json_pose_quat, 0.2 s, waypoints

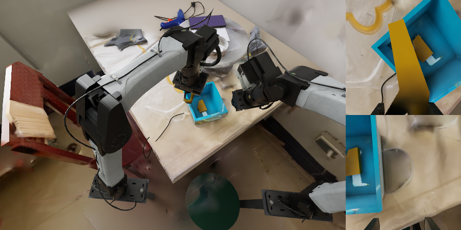R 321 -114 132, 40 11 -91, 27 -96 0, 48. L 340 67 162, 20 -10 -98, -33 -94 3, 46. Camera -29 85 658, 46 7 -88, 9 -100 -4
{"right": {"position": [0.321, -0.114, 0.132], "rotation": [0.027, -0.967, -0.136, -0.213], "gripper": 0.048}, "left": {"position": [0.340, 0.067, 0.162], "rotation": [0.032, 0.980, -0.167, 0.107], "gripper": 0.046}}

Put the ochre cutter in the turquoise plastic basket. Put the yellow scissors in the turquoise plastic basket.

{"right": {"position": [0.316, -0.152, 0.142], "rotation": [0.031, -0.964, -0.139, -0.225]}, "left": {"position": [0.336, 0.028, 0.145], "rotation": [0.013, 0.990, -0.129, 0.064], "gripper": 0.000}}
